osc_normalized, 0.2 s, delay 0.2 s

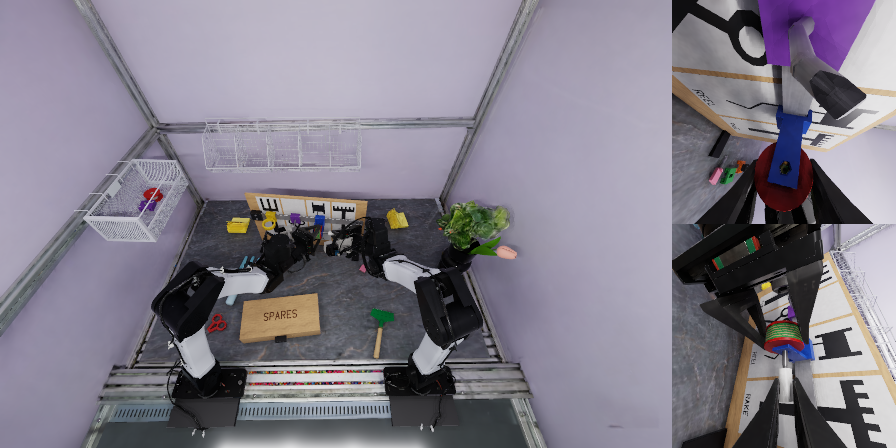R 416 -62 176, 59 75 -29, 50 -5 86, 13. L 424 -3 172, 78 -61 -15, 17 -2 98, 48. Camera -120 -66 886, 63 0 -77, -1 -100 -1

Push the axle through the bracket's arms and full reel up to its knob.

[0.001, 0.035, 0.002, 0.000, 0.000, 0.000, 0.87, 0.000, 0.000, 0.000, 0.000, 0.000, 0.000, 0.12]
